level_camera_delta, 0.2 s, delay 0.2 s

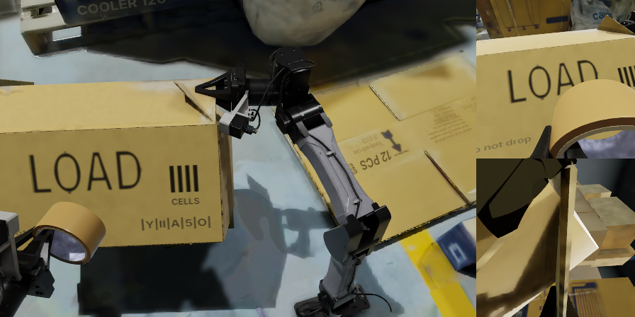R -75 555 505, -100 -2 1, 2 -100 7, 4. L -309 547 199, 13 29 95, 99 2 -14, 13. Camera 1061, 0 85 52, 100 0 0

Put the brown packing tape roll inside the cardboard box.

R502488484506496502496 L499500499501500500487
